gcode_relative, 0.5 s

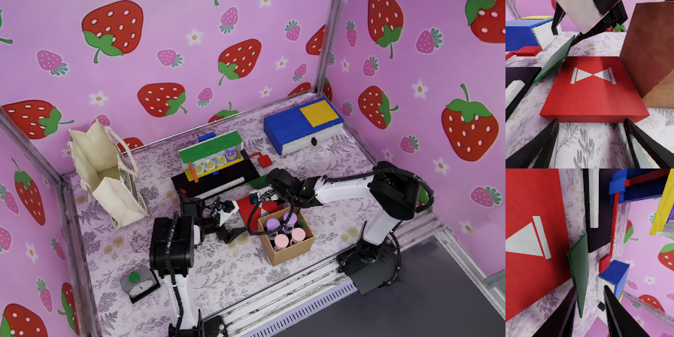R 341 -126 88, 75 2 -67, 67 -2 75, 35. L 296 28 22, 0 -93 -38, -100 0 1, 89. Camera -185 196 1096, 50 -24 -83, -43 -90 -1

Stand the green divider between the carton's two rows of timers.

T1 G91 G1 X-6.0 Y-0.5 Z0.5 A4.4 B0.8 C5.0 S34.4
T2 G91 G1 X0.0 Y0.0 Z0.0 A0.0 B0.0 C0.0 S89.6
